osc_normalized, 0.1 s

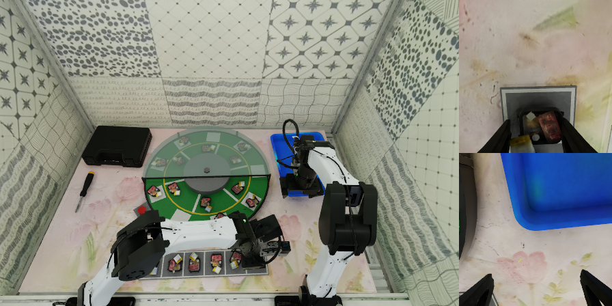R 336 -314 91, -1 1 -100, 0 -100 -1, 90. L 142 -161 26, -1 -26 -96, -100 -2 2, 52. Camera -110 -61 874, 63 -1 -77, -1 -100 1

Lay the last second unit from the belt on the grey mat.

[0.000, 0.000, 0.000, 0.000, 0.000, 0.000, -0.99, 0.000, 0.001, -0.014, 0.000, 0.000, 0.000, 0.33]
